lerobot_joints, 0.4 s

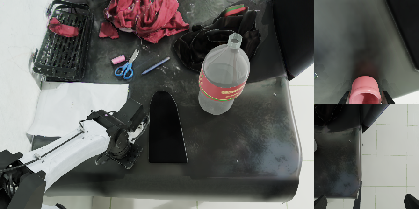R joints -12 77 98 -83 -5 -12, 280 -354 300, 47 -1 -88, 2 -100 2, 95. L joints -33 90 50 -50 0 -4, 206 174 25, 0 0 -100, -50 -87 0, 40. Camera -13 18 870, 42 7 -91, 3 -100 -7
{"right_j1.pos": -12.1, "right_j2.pos": 77.1, "right_j3.pos": 97.6, "right_j4.pos": -82.7, "right_j5.pos": -4.9, "right_j6.pos": -12.5, "right_grip.pos": 100, "left_j1.pos": -33.3, "left_j2.pos": 90.3, "left_j3.pos": 50.1, "left_j4.pos": -50.2, "left_j5.pos": 0.2, "left_j6.pos": -3.9, "left_grip.pos": 42}

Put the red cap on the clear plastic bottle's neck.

{"right_j1.pos": -12.1, "right_j2.pos": 77.1, "right_j3.pos": 97.6, "right_j4.pos": -82.7, "right_j5.pos": -4.9, "right_j6.pos": -12.5, "right_grip.pos": 100, "left_j1.pos": -33.2, "left_j2.pos": 90.3, "left_j3.pos": 50.4, "left_j4.pos": -50.2, "left_j5.pos": 0.2, "left_j6.pos": -3.2, "left_grip.pos": 28}
